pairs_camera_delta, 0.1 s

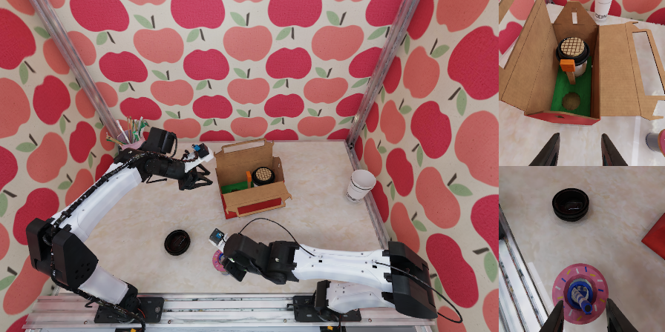R -67 274 726, -56 21 80, 52 -66 54, 38. L -136 38 773, 75 24 62, 29 73 -62, 37. Camera 861, -2 -65 -76

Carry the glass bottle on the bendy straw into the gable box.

R: position x=-6 y=-4 z=-2 rotation rx=+0.6 ry=-0.8 rz=+1.4 grip=-38 | L: position x=+0 y=+0 z=+0 rotation rx=+0.1 ry=+0.1 rz=+0.0 grip=-1
